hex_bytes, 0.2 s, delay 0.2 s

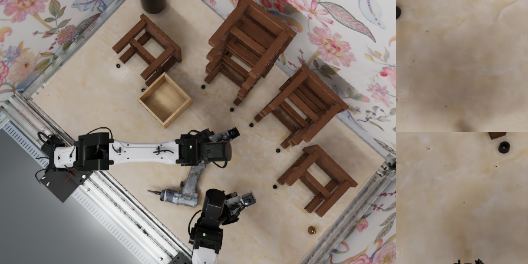R 124 1075 -79, 53 76 38, 48 10 -87, 14. L 61 1094 108, 36 88 30, 47 10 -88, 25. Camera 1146, 0 99 13, 100 0 0

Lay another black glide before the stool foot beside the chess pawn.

8C48F98AA7908308D2EA475A85879A8487DF716BBF
